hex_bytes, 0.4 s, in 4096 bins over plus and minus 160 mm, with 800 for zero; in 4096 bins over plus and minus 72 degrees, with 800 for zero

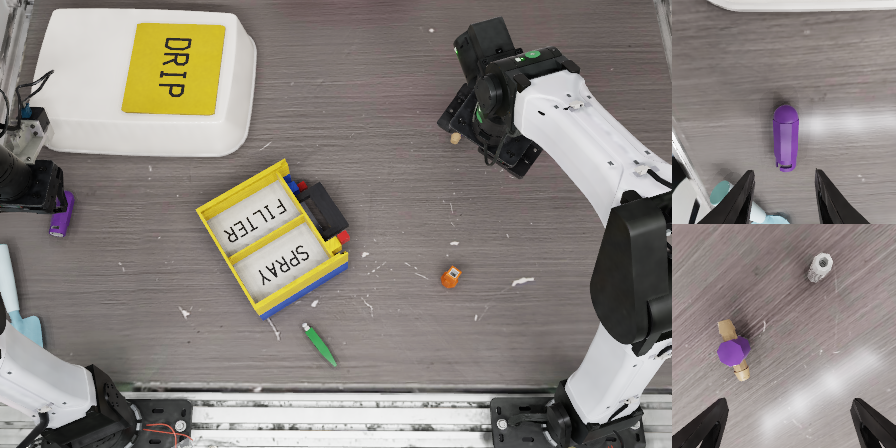R 207 767 392, 13 97 22, 80 3 -61, 90. L -437 787 308, 0 100 1, 100 0 -6, 48. Camera 851, -2 94 33, 100 2 0

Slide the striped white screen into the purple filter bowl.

9ED98A9CA7648E07D20C08067F58068008008007C0
